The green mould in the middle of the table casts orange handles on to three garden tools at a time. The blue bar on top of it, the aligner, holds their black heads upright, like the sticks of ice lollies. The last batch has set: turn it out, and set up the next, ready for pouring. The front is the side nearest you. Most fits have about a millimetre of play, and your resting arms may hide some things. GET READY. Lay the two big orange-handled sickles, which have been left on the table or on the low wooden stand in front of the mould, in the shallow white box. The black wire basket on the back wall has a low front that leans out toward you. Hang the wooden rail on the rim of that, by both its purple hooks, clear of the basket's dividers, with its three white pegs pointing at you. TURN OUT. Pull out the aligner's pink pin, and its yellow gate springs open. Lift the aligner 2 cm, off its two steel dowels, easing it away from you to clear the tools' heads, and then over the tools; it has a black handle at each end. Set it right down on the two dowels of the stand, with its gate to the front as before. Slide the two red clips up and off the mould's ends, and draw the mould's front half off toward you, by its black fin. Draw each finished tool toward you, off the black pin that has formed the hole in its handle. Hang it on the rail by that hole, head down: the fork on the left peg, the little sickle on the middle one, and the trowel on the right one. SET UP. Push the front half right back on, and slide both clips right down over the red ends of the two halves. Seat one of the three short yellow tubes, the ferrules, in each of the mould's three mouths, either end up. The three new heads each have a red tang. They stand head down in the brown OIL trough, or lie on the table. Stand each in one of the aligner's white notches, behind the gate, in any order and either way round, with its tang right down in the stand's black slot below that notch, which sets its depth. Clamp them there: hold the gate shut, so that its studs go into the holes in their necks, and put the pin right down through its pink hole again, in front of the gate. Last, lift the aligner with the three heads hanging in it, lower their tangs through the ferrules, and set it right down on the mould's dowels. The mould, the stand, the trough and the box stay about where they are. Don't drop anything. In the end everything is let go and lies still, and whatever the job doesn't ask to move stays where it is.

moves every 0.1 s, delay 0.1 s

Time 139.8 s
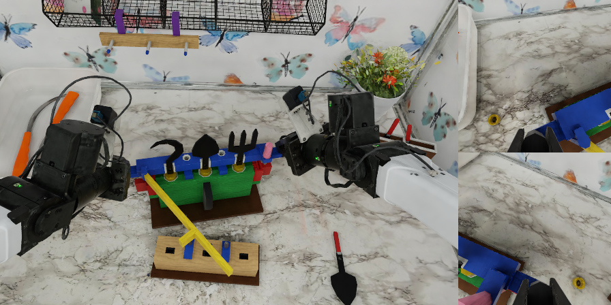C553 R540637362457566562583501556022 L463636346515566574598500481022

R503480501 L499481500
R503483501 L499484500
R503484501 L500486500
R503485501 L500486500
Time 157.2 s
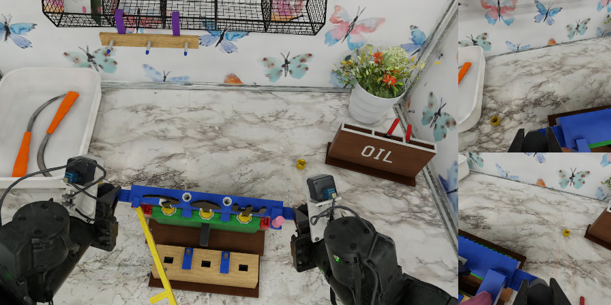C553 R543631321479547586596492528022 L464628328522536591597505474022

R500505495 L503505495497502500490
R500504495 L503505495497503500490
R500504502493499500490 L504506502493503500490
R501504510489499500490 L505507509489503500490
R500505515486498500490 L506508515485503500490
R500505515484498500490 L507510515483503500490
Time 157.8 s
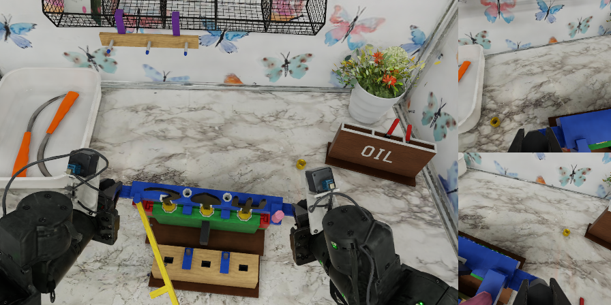C553 R543631324480552583596492527022 L464629331522539589597504475022

R499504506488497500490 L506509506487503499490
R499504504489497500490 L506509503487503499490
R501503503490498500490 L505508501488503499490
R500503504489498500490 L506509503487504499490
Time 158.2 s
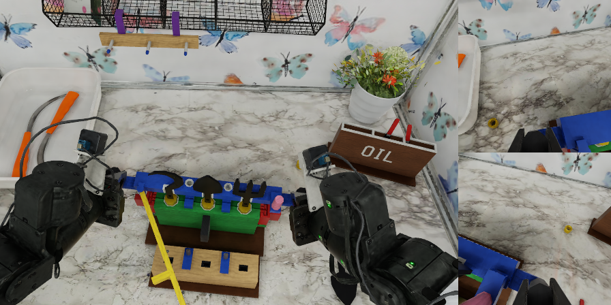C553 R544632329481560577596495528022 L465630337521548585597502475022

R499502501491497500490 L505507499489504499490
R500501499493497500490 L505507497490503498490
R500500498493498500490 L505506496490503498490
R500501500493498500490 L506507498490503498490
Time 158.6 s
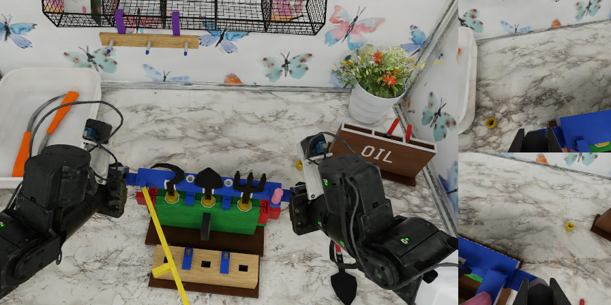C553 R544633332481566573596497528022 L465631339521554581597501475022

R499502503492498500490 L506507500490503498490
R499502503493497501490 L506507501490503498490
R499500501495497501490 L505505498492503498490
R499500498497498501490 L505504496494503498490
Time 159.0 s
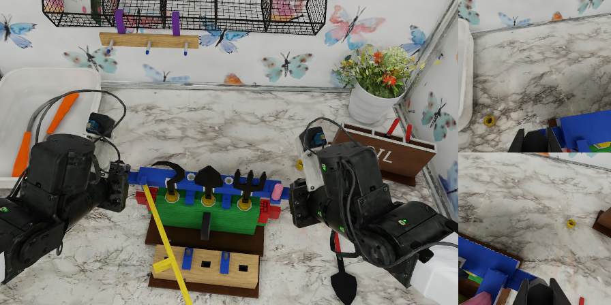C553 R544633334481570568596499528022 L465632341521559578597499475022

R499500498 L505505496495503498490
R499500498 L505505496496503498490
R499500498 L505505496496503498490
R499500498 L505504496496503498490
R499500498 L505504496496503498490
R499500498 L505505496496503498490
R499500498 L505504496496503498490
R499500498 L505504496496503498490
R499500498 L505504496496503498490
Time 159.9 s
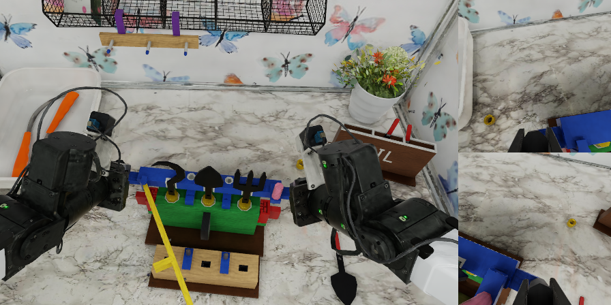C553 R544633334480571568596499528022 L465632341521560577597499475022

R498500498 L505504496496503498490
R498500498 L505504496496503498490
R498500498 L504504496496503498490
R498500498 L503504496497502499490
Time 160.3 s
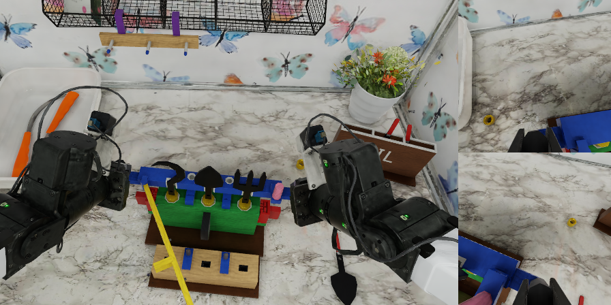C553 R545633334480572567596500529022 L465632341521560577597498475022

R498500499 L503504496497502499490
R498500499 L503504496497502499490
R498500499 L503504496497502499490
R498500499 L503504496497502499490
R498500499 L503504496497502499490
L503504496497502499490
L503504496497502499490
L503504496498502499490
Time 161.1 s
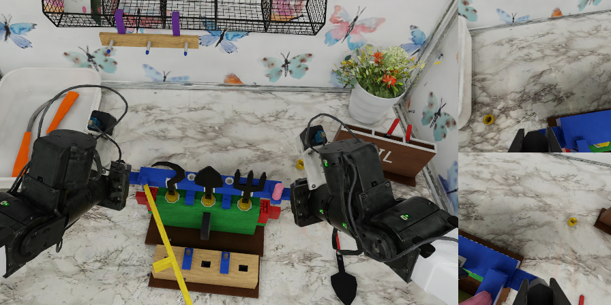C553 R545633333480572566596500529022 L465633341521561576597498475022

L503503496
L503502496
R500499499500499500490 L504501496
R500499497499499499490 L505500495
R500496499 L505498496
R500494501500498499490 L505496498
R501493504 L506495501
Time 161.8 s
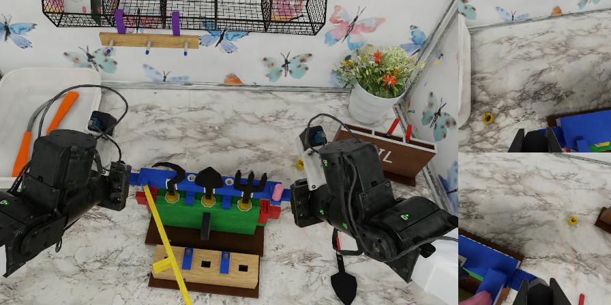C553 R545633333480573566596500529022 L465633341521562576597498475022

R500494507 L506496504
R500495509 L506497506
R499495510 L506497507
R499495512 L506497508
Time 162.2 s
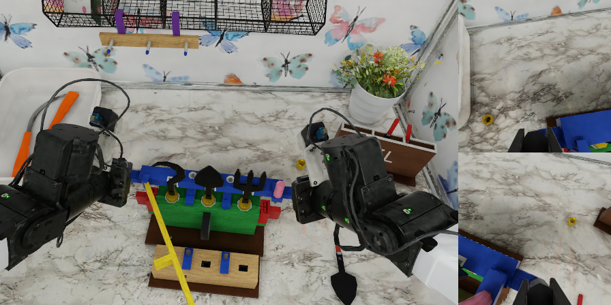C553 R545633334480573565596501529022 L466632342521563575597498474022

R498495512 L505497509
R498495510 L504497506
R498495507 L504496503
R498495505503499499490 L503496501503502499490
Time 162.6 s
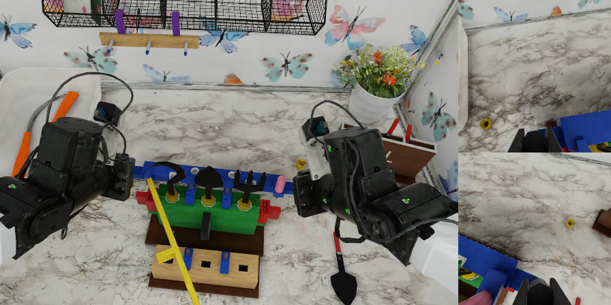C553 R546633336480574565596501529022 L467632345521563574597497474022

R498495505503499499490 L503496501503502499490
R498495505503499499490 L503496501
R498495505503499499490 L503496501502502499490
R498495505 L503496501502502499490
R498495505 L503496501502502499490
R498495505 L503496501503502499490
R499496504 L503496500502502499490
R499497503 L504497500
R499498502 L504497500
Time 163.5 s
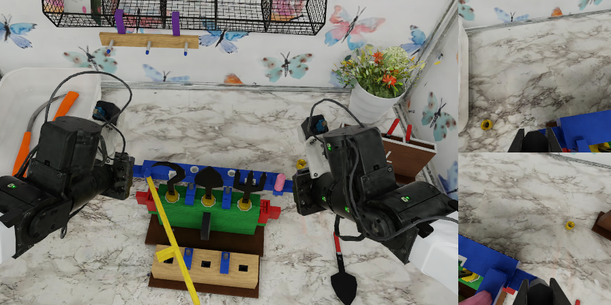C553 R546632337480573565596500530022 L466632345521563575597497475022

R499498502 L504497499
R500498502 L504497499
R500498502 L504498499
R500498502 L504498499
R500498502 L504498499
R500499501 L504498499
R500499501 L504498499
L504498499
L504498499
L504498499
L504498499
L504498499
L503499499
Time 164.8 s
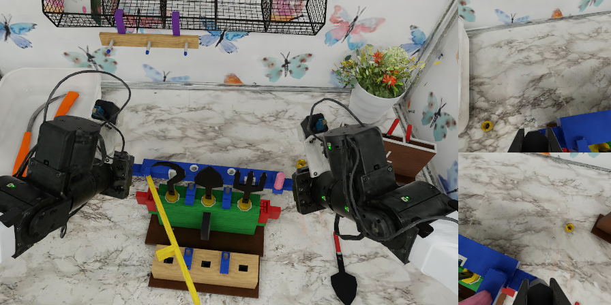C553 R545632338480572566595499530022 L466632345521562575597497475022

L502499499
R500497499 L503497498
R500495498499500500490 L503494497
R499492497 L504492496499502500490
R499490496 L504490495
R498490495498499501490 L504488494498503501490
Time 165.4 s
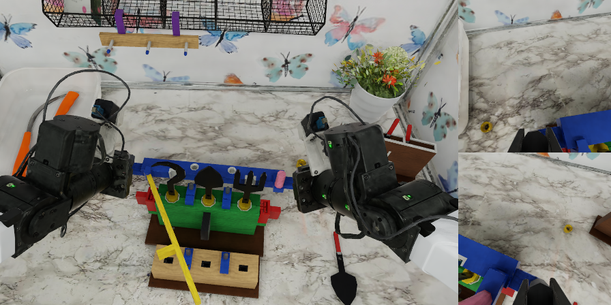C553 R546630338480572566595498530022 L467631346522562575597496475022

R498490495 L503488494498502501490
R498490495 L503488494498502501490
R497490495 L503488494
R497490495 L503487494
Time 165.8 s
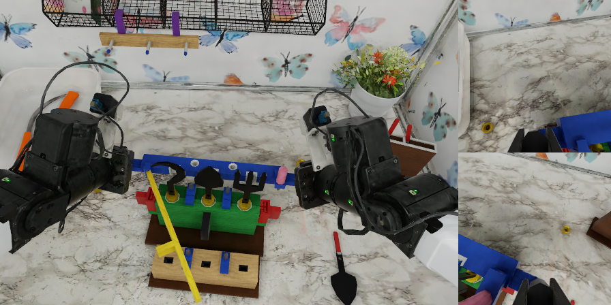C553 R546627338481572566595498530022 L467628346522562575597496475022

R497490495499499501490 L503487493
R497490495 L502487493
R497492496 L502489493
R497492496 L502488493
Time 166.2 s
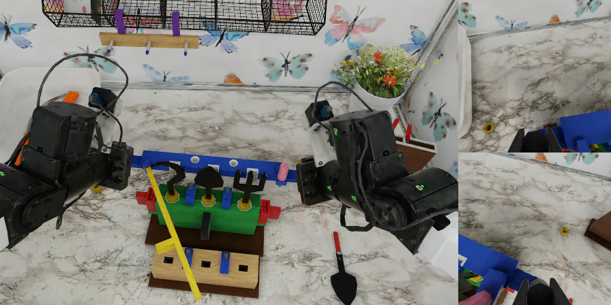C553 R546624338481572566595498530022 L467626346522562575597496475022

R497491496 L502488493499502501490
R497490496 L502487493
R497490496 L502486493
R496490495499499501490 L502487493
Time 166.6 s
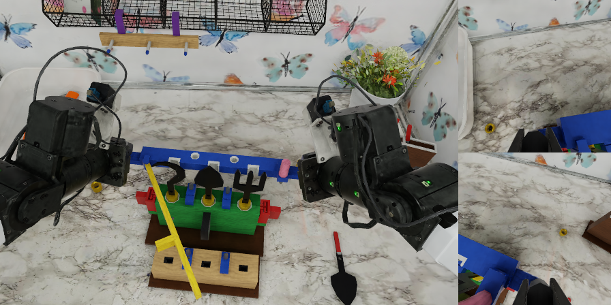C553 R546622338481572567595498530022 L467623346523562575597496475022

R496491495 L502487493499502501490
R496493495 L502490493
R496493495 L502489493
R496492496 L502488493
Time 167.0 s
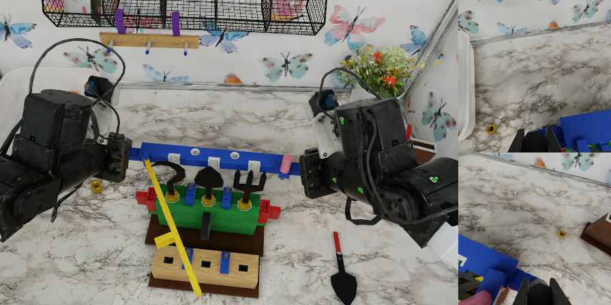C553 R546619338481572567595497530022 L467620346523562575597496474022

R496490496500499502490 L501485494
R496488498 L501482495
R496485499 L502478497503502501490
R496482499 L502475498504502501490
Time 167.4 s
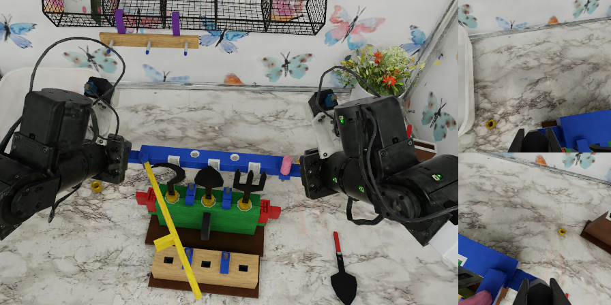C553 R546619337481573566595497530022 L467621345523564573597495475022

R496482500502499502490 L502474499505502501490
R496481501503500503490 L502471500506502501490
R496481501503500503490 L502471500506502502490
R496488498500500503490 L502478497503502502490
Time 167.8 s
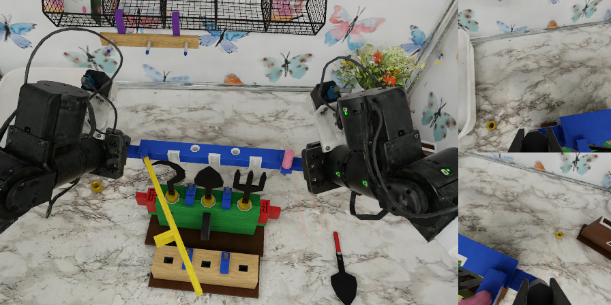C553 R546614338482571568595495530022 L467617346523563574597494475022

R496490496499500503490 L502480496502502502490
R496490496499500503490 L502481496502502502490
R496492496498500503490 L502483495
R496495495497499503490 L502487495
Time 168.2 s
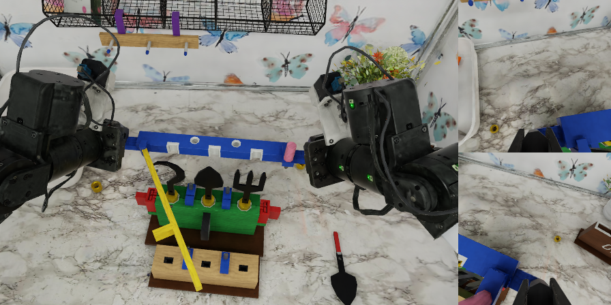C553 R546610338482570569595495530022 L467612346523561576597495474022

R496495495497499503490 L502487494
R496496495497499503490 L502488494
R496495495497499503490 L502487494
R496495496496499503490 L502487494
